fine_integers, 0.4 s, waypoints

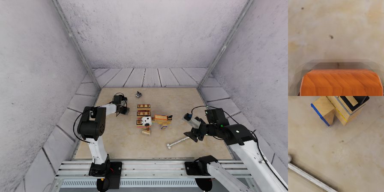R 187 -215 210, 39 38 -84, 79 -60 9, 83. L 444 248 15, 46 -17 -87, -34 -94 0, 83. Camera -43 62 784, 65 0 -76, 0 -100 0
18688,-21494,20958,-25415,-13051,-8112,8321,44354,24761,1527,29094,-5080,7675,8335

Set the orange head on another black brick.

18693,-21518,20948,-25413,-13081,-8116,8400,44417,24568,1543,29063,-5024,7728,8012
